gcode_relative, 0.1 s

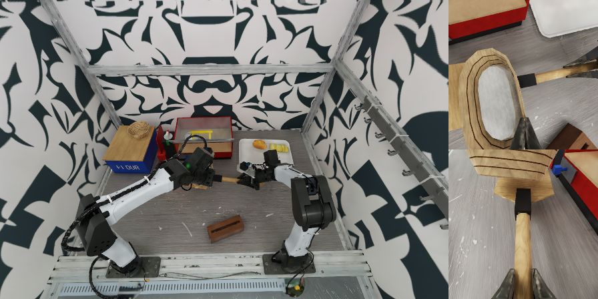R 333 -130 89, 12 84 -52, 99 -14 0, 19. L 305 8 181, 47 -31 -83, -37 -92 14, 2. Camera -120 -47 884, 63 -1 -78, -2 -100 0

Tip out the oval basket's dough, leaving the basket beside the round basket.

T1 G91 G1 X0.0 Y0.0 Z0.0 A0.0 B0.0 C0.0 S0.0
T2 G91 G1 X3.0 Y-4.8 Z5.8 A-1.3 B-1.1 C-0.3 S0.0
